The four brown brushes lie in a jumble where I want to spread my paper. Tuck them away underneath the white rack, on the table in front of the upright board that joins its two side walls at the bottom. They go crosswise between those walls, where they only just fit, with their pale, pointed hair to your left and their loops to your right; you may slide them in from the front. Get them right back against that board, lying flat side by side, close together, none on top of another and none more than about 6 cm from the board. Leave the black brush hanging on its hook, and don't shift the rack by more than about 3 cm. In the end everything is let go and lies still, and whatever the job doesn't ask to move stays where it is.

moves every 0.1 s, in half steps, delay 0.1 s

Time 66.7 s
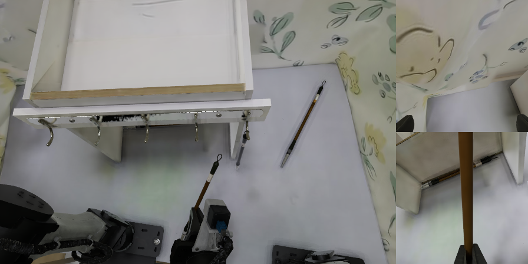C571 R487648265483551584592540494006 L384604331509556583599502487094

R426532571473520531500
R428542568468520538500
R418544570464520554500
R402542570464520568500
R398550581469524584500
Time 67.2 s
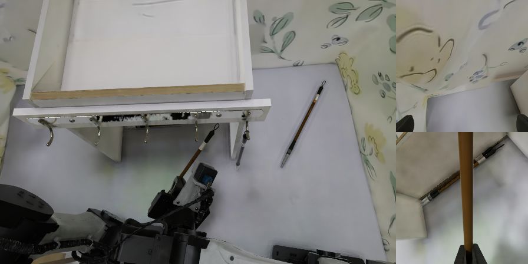C571 R478652281488563577580552470006 L384604331509556583599502487094

R397556593474530593500
R419566590484530590500
R442574578493530580500
R462572555501526567500
R469560546506524560500
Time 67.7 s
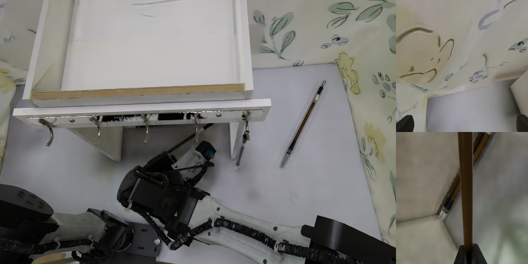C571 R469666298476564573542575449006 L384604331509556583599502487094

R476550538510518551500
R483548535511516543500
R495550533507514529500
R505552534505512519500
R506536527505510515500
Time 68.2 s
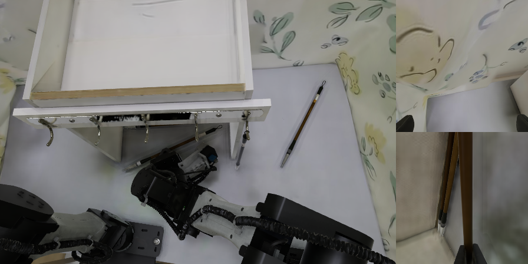C571 R468675303473558577526582448006 L384604331509556583599502487094

R507524517504508514500
R501516508502506512500
R501514506502504510500
R503518506501504508509
R503518506501504508509
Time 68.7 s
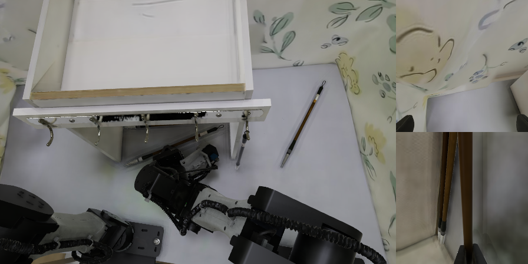C571 R468677304473556578523582448007 L384604331509556583599502487094

R502516514501506506506
R500508524503506506500
R492498542503510506500
R490496554503512504500
R488496563502512502500
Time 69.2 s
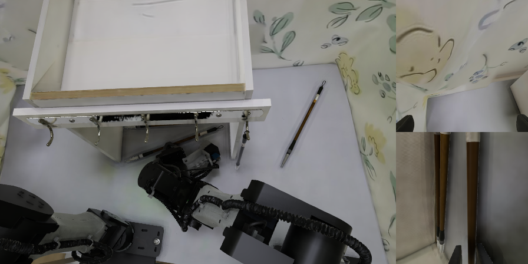C571 R469679308474555579519583448014 L384604331509556583599502487094

R490498562500512500500
R492498552500510498500
R492498542500508498500
R496500523
R498500512
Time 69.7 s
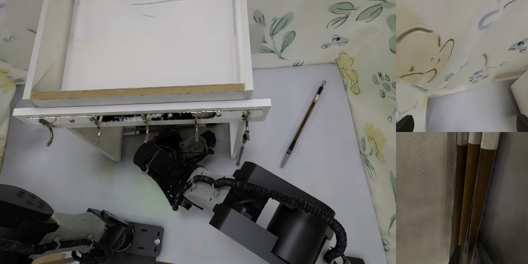C571 R467679319479554582513584448014 L384604331509556583599502487094

R497500507
R497500507
R495498507
R495498507
R497498505
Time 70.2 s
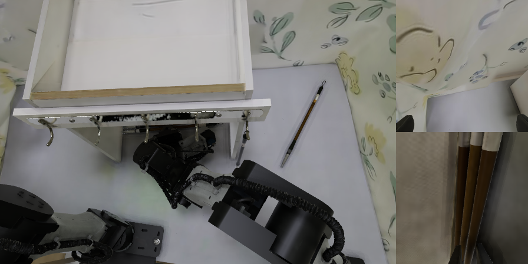C571 R467679319480554581513584447014 L384604331509556583599502487094

hold
hold
hold
hold
hold
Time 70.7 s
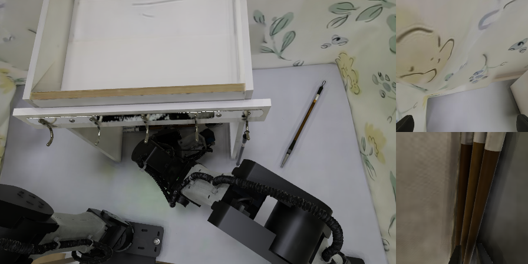C571 R467679319480555581514583447014 L384604331509556583599502487094

R501498492
R501494482500498498500
R496482474502494500500
R491470471504490501500
R496460462506484499500
R496452452508478499500
R517448428509482492500
R532450412508486489500
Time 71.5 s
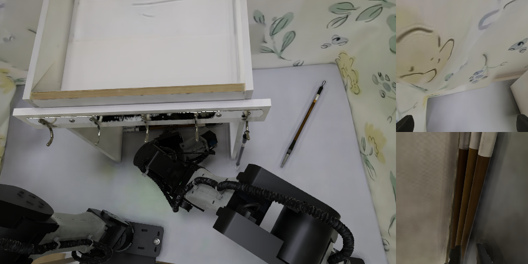C571 R469678315479555581518583448014 L384604331509556583599502487094

R526448374508482485511
R518448349507478481511
R542474331497466470507
R575502326488458461500
R629518358480460451500
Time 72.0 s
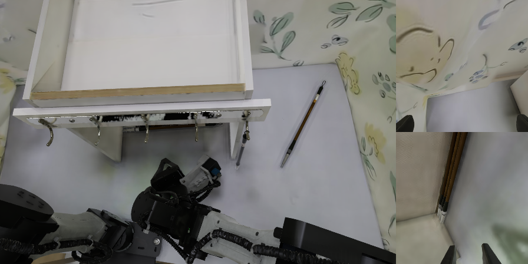C571 R471670289470556577536581454025 L384604331509556583599502487094

R656520384473460448500
R661516416468460450500
R658518434462458453500
R647522456462460455500
R641524471463464457500
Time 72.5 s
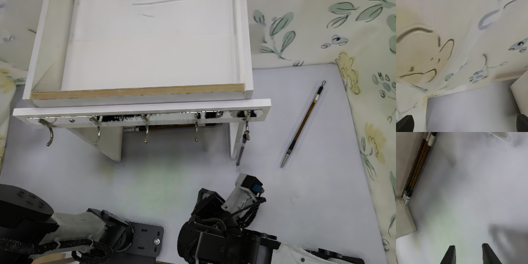C571 R496667273470572563560565454025 L384604331509556583599502487094

R624524480463464461500
R611524484466464465500
R598522494469462469500
R584512505469458473500
R582500531470462476500
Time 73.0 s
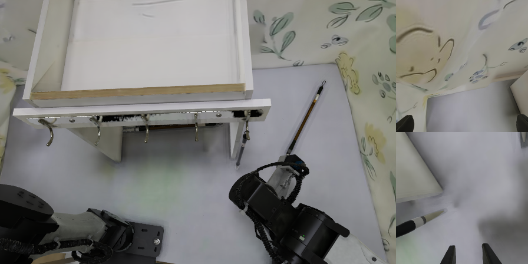C571 R521668278484587547574542448025 L384604331509556583599502487094

R580488556470466478500
R585488577468468479500
R587496585462466480500
R582500604467468485500
R576498621474470492500
